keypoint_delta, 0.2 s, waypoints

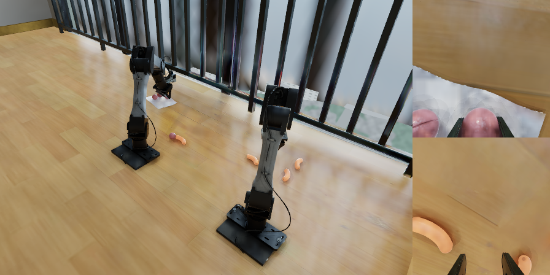R 285 727 926, -1 100 -1, 99 1 -10, 38. L -224 761 1481, 22 92 32, 83 -1 -55, 32. Camera 788, 1 58 81, 100 -1 0

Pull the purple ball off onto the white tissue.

R454485510491499512501501521 L500503499472502517526502481
